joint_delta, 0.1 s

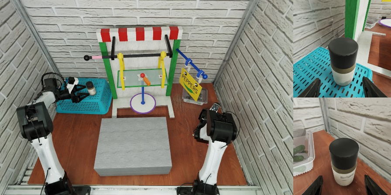R joints -13 126 42 69 23 7, 452 -476 45, 77 -58 -25, -60 -80 -1, 66. L joints 19 132 100 -23 71 53, 535 316 149, 48 -84 -26, -87 -50 0, 66. Camera -115 -57 903, 62 0 -78, 0 -100 1

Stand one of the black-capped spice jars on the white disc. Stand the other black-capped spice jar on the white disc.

R500501500497500498501 L500500500500500500501
